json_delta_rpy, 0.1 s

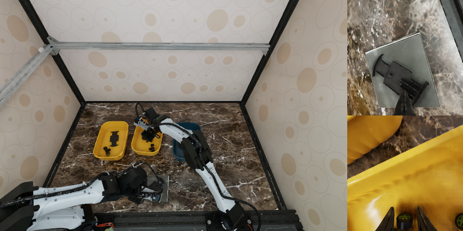R 441 104 19, 17 50 -85, 86 -49 -11, 32. L 126 52 45, 19 -49 -85, -89 28 -37, 0. Camera -116 -44 866, 65 -2 -76, -2 -100 2

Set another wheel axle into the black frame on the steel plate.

{"right": {"grip": 0.26}}
